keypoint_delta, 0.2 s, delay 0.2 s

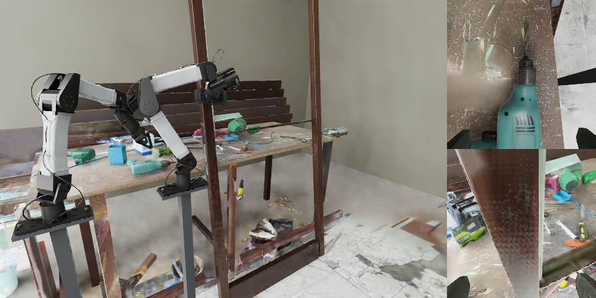R -65 119 1105, -18 41 90, 98 2 18, 91. L -349 303 1060, 48 84 26, 49 -1 -87, 92. Camera 444, 0 30 96, 100 0 0

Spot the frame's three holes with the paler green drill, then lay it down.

R494494497499500502508496502 L499508497499501492492505499
